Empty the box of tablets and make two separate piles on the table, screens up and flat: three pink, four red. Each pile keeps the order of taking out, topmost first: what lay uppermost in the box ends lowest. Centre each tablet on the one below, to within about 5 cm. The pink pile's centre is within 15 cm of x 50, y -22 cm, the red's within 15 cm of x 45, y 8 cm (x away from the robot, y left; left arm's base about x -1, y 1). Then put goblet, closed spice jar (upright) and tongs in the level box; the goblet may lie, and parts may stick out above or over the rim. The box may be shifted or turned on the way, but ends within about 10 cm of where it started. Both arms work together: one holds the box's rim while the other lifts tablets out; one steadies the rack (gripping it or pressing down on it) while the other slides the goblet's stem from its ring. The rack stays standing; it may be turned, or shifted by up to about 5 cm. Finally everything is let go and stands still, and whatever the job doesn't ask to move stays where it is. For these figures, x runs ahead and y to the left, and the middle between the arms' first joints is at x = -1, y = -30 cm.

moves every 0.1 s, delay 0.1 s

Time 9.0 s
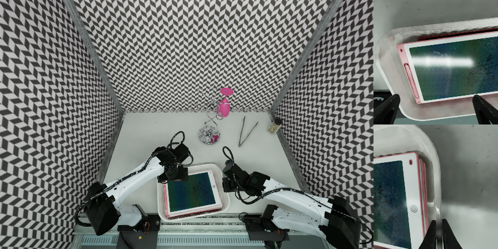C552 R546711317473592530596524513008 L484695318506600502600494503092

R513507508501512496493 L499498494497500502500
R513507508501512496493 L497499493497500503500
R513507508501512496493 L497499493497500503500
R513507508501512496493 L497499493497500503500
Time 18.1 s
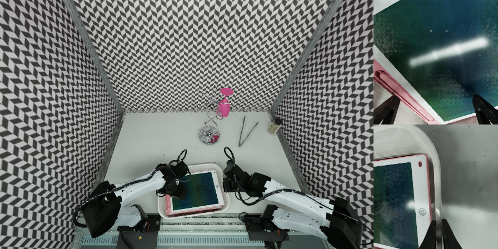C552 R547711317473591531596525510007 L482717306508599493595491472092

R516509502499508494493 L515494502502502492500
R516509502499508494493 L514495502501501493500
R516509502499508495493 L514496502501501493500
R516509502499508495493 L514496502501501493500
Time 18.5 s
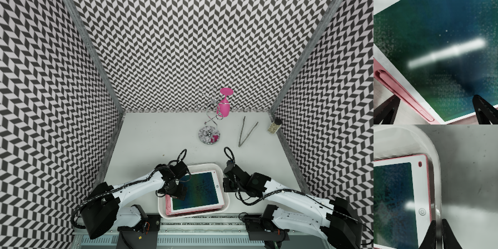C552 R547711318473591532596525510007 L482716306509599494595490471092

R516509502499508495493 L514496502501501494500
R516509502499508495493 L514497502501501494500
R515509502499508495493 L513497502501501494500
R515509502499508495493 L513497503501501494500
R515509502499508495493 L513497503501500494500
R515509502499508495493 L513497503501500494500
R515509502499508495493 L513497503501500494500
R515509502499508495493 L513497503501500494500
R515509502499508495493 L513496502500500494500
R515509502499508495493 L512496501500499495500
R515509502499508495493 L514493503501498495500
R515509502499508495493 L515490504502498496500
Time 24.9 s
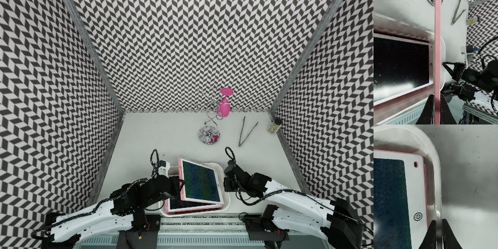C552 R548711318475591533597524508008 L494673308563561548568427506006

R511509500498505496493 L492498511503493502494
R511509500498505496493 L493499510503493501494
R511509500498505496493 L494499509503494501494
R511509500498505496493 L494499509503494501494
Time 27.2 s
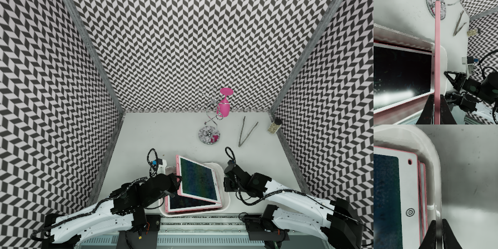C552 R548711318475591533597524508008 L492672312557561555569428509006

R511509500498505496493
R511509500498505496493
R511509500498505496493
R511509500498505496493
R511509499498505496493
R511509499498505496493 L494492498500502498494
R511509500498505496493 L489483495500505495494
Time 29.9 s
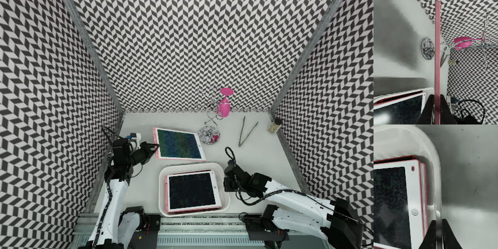C552 R548711318475591533597524508008 L464667351561540568546412510006

R511509500498505496493 L490503535504500495494
R511509499498505496493 L489503536503500495494
R511509499498505496493 L490502535503500495494
R511509500498505496493 L489500536504499494494
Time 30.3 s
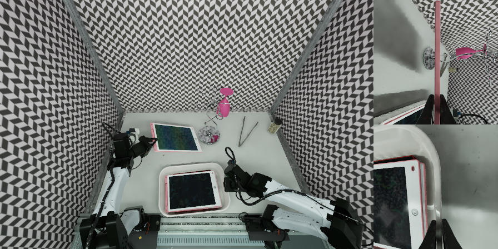C552 R548711318475591533597524508008 L459672363559539571544411512006

R511509500498505496493 L488495539505499494494
R511509500498505496493 L488492538506499495494
R511509500498505496493 L487494540506499495494
R511509500498505496493 L487497539506499495494
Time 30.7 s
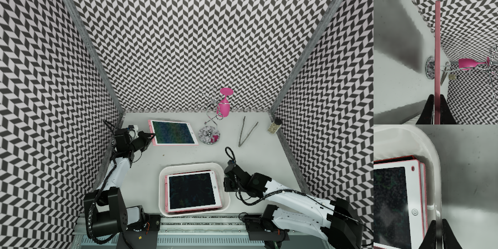C552 R548711318475591533597524508008 L455677373557538573541410515006

R511509500498505496493 L489498535505499495494
R511509500498505496493 L489504533505499494494
R511509500498505496493 L488508532506499494494
R511509499498505496493 L491503524505500495494
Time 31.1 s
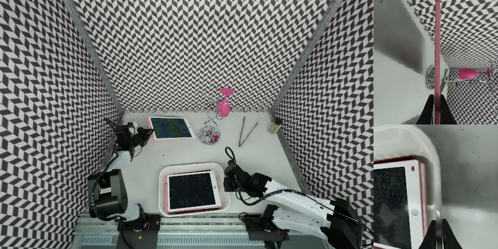C552 R548711318475591533597524508008 L450682385555534576537408515006

R511509500498505496493 L493508519505501495494
R511509500498505496493 L494510516507502495494
R511509500498505496493 L495521514508503494494
R511509500498505496493 L496531508506503493494
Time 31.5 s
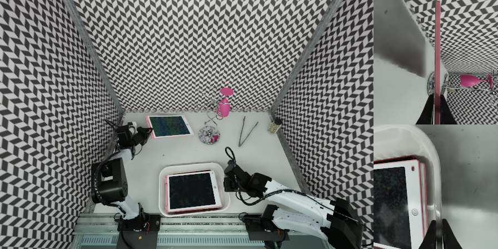C552 R548711318475591533597524508008 L447688392554530578534407513006

R511509500498505496493 L500525501504503494494
R511509499498505496493 L502518498504504495494
R511509500498505496493 L502510499506504496494
R511509500498505496493 L501512499505504496494
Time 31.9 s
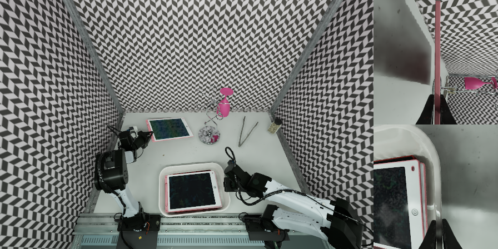C552 R548711318475591533597524508008 L446698393555527579530405512006

R511509500498505496493 L501517497503504496494
R511509499498505496493 L501516496501504496494
R511509500498505496493 L502512496500504496494
R511509500498505496493 L503509495499503496494
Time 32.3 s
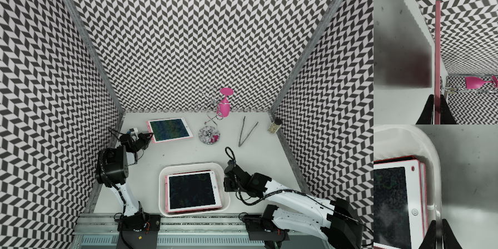C552 R548711318475591533597524508008 L446703394555524580528405509006

R511509500498505496493 L503510494498503497494
R511509500498505496493 L503513494497503497494
R511509500498505496493 L502515494496503496494
R511509500498505496493 L502515494495503496494
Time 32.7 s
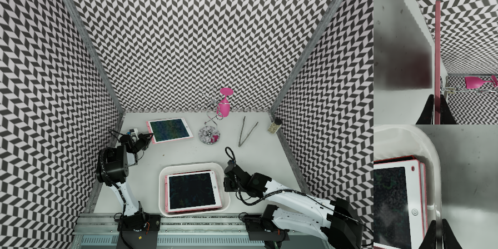C552 R548711318475591533597524508008 L446704394556523580528404508006

R511509500498505496493 L502512494496503497494
R511509500498505496493 L503509494497503497494
R511509499498505496493 L503508494497503497494
R511509500498505496493 L503508494497503497494
R511509500498505496493 L503508495497503497494
R511509499498505496493 L503507495497503497494
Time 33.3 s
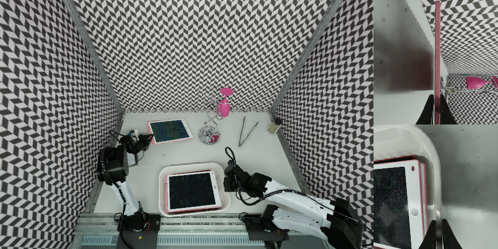C552 R548711318475591533597524508008 L446706393556524580527404510006

R511509500498505496493 L502507495497503497494
R511509500498505496493 L502505496498502498494
R511509500498505496493 L501503498
R511509499498505496493 L501501499
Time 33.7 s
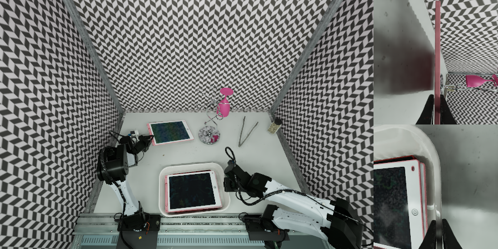C552 R548711318475591533597524508008 L446707392558524578525404511006

R511509500498505496493
R511509500498505496493
R511509500498505496493
R511509499498505496493
R511509500498505496493 L501505501498500505514
R511509500498505496493 L502509501496500509508
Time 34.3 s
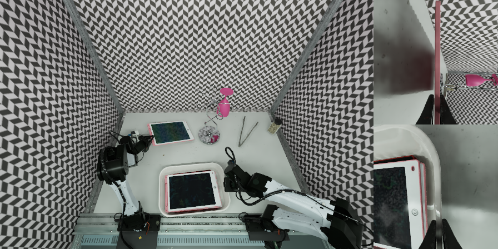C552 R548711318475591533597524508008 L446708392558524578525404511007

R511509500498505496493 L503513502495500513519
R511509500498505496493 L501513504495499517511
R511509499498505496493 L502511504496499519522
R511509500498505496493 L503510504495499520515
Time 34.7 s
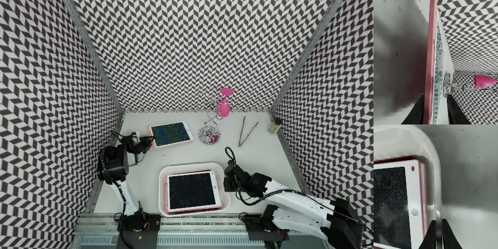C552 R548711318475591533597524508008 L447712391557533575533407516031

R511509500498505496493 L502510504495499520521
R511509500498505496493 L501511504495498520514
R511509499498505496493 L490507499496498517511
R511509500498505496493 L480502495497499515505
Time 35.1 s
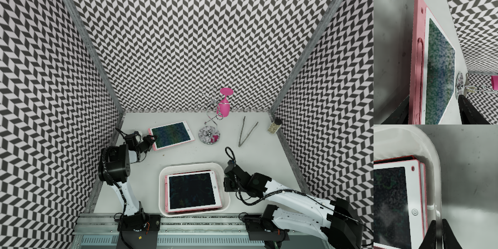C552 R548711318475591533597524508008 L448716392553543573545413519055

R511509500498505496493 L472486493499499511513
R511509500498505496493 L468472493500499509510
R511509499498505496493 L473451494501499507526
R511509500498505496493 L484437494500501505522
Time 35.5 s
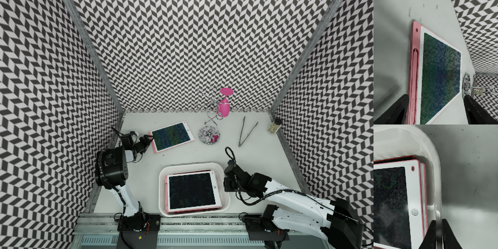C552 R548711318475591533597524508008 L442716390548549573552417523069

R511509500498505496493 L511444489493504504512
R511509500498505496493 L533458484486506503500
R511509500498505496493 L544483475480507502500
R511509500498505496493 L549502470477507503500
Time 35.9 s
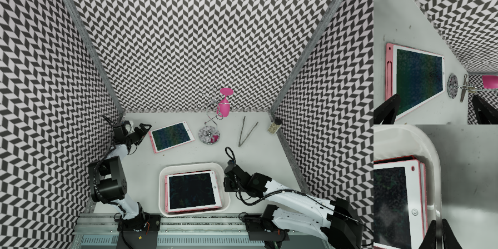C552 R548711318475591533597524508008 L442691391548548573555418517091

R511509500498505496493 L542511467477505504500
R511509500498505496493 L536511465478503506500
R511509500498505496493 L534505465481503508500
R511509500498505496493 L532501465483503509500
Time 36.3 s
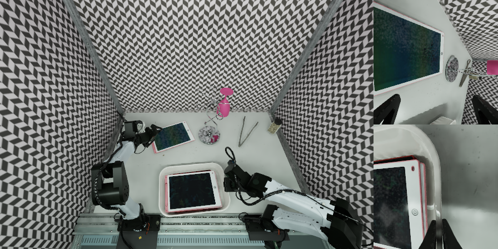C552 R548711318475591533597524508008 L458692384555560559558422525091

R511509500498505496493 L529501463484503510500
R511509499498505496493 L527503460484503511500
R511509500498505496493 L525506457483503511500
R511509500498505496493 L522506455484504513500
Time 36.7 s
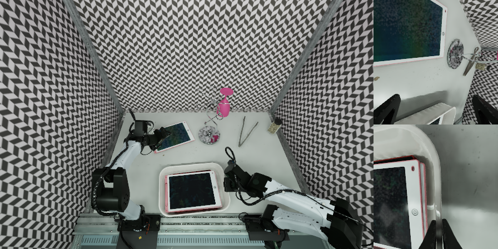C552 R548711318475591533597524508008 L470691374555569547564429529091

R511509499498505496493 L519505453485504513500
R511509500498505496493 L516505452485504514500
R511509500498505496493 L513505450486504515500
R511509499498505496493 L510505448487505516500
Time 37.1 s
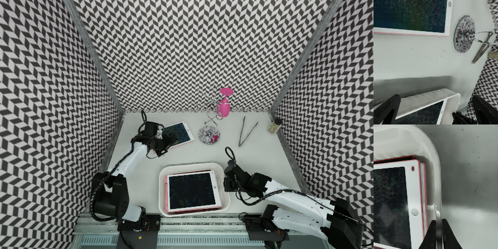C552 R548711318475591533597524508008 L479692364553577536571436531091

R511509499498505496493 L507505447487505517500
R511509500498505496493 L502505445488506518500
R511509500498505496493 L498506445488506520500
R511509500498505496493 L495507445489506520500
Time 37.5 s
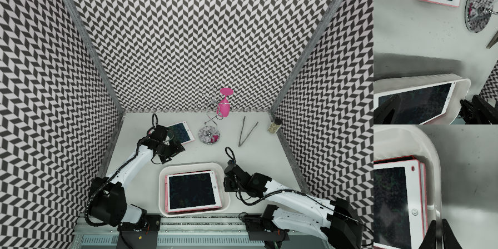C552 R548711318475591533597524508008 L487692349547585522580448529091

R511509500498505496493 L491507444489507521500
R511509500498505496493 L487507443490507522500
R511509499498505496493 L483507446491507522500
R511509499498505496493 L478509446493508523500
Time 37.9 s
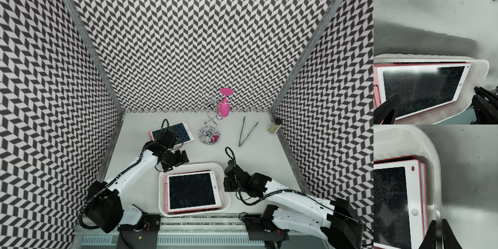C552 R548711318475591533597524508008 L491693335538592511589461524091

R511509500498505496493 L473512448494508523500
R511509500498505496493 L471514451494508523500
R511509500498505496493 L471512464495504520500
R511509500498505496493 L471515472496503518500
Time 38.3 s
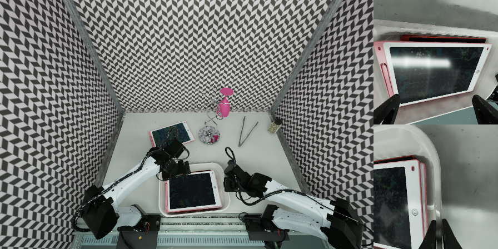C552 R548711318475591533597524508008 L490695322527596504595472516091

R511509500498505496493 L471517476497502517500
R511509499498505496493 L472518476497503516500
R511509499498505496493 L474515479498503515500
R511509500498505496493 L476512482499503514500
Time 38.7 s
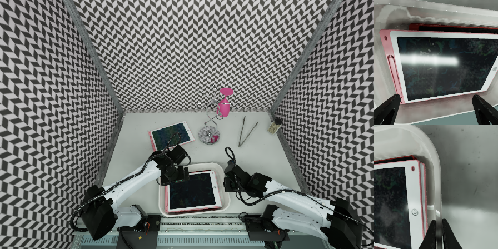C552 R548711318475591533597524508008 L488699317520598501597480514091

R511509500498505496493 L477510484499503513500
R511509500498505496493 L478509485500503512500
R511509500498505496493 L477509486500502512500
R511509500498505496493 L478509486500502511500
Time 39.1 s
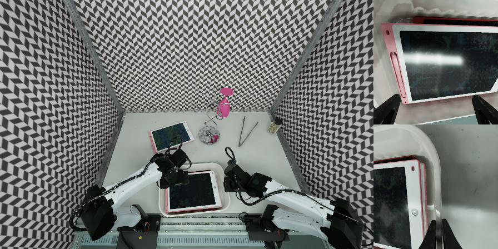C552 R548711318475591533597524508008 L486702314517599500598484511091

R511509500498505496493 L479507488500502511500
R511509499498505496493 L480505490500502510500
R511509499498505496493 L481503491500502510500
R511509500498505496493 L481503492500501510500
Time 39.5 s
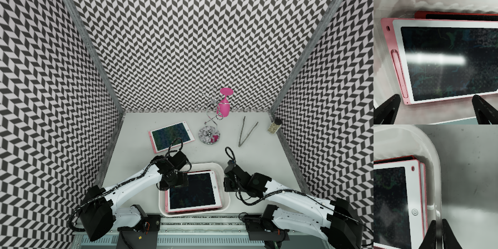C552 R548711318475591533597524508008 L486703313515599500598485510091

R511509500498505496493 L481502492500501510500
R511509500498505496493 L480503492500501510500
R511509500498505496493 L480502492500501510500
R511509500498505496493 L481502492499501509500
R511509500498505496493 L485502493499501507500
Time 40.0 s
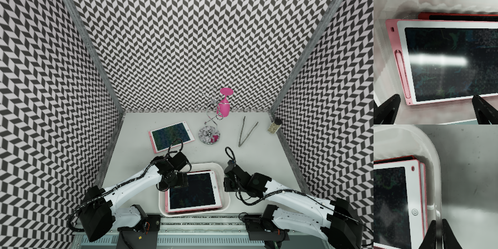C552 R548711318475591533597524508008 L484703313512599501599488510091

R511509500498505496493 L490502494499501505500
R511509499498505496493 L494501496499501503500
R511509500498505496493 L498500498
R511509500498505496493
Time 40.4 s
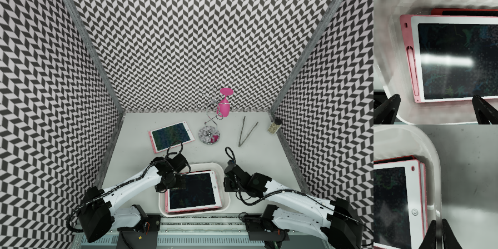C552 R548711318475591533597524508008 L481704311507600500599493509091

R511509499498505496493
R511509500498505496493
R511509500498505496493
R511509500498505496493
R511509500498505496493 L501510501
R511509500498505496493 L500519501
R511509499498505496493 L499519500
R511509499498505496493 L501518502
